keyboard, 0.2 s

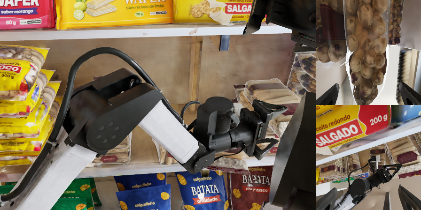R 204 161 489, -13 69 72, 95 28 -10, 92. L 286 396 552, 94 -1 34, -1 -100 -1, 90. Camera 534, 0 52 85, 100 0 0

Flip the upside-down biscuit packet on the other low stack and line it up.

L> d12 w5 x5
